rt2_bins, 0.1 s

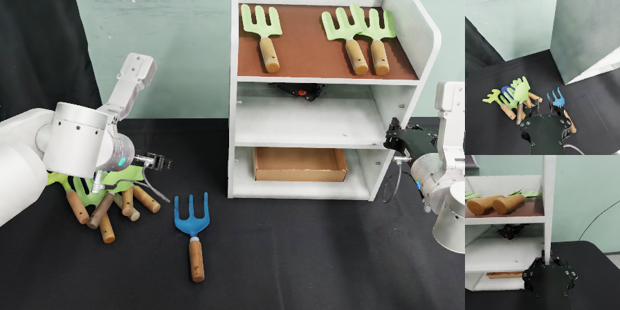R 553 -149 216, 98 -5 -21, -5 -100 0, 11. L 509 312 175, 61 -19 -77, -30 -95 0, 29. Camera 0 197 719, 69 -5 -72, -4 -100 3

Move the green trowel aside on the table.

0 128 128 128 128 128 128 255 128 137 120 128 130 128 150
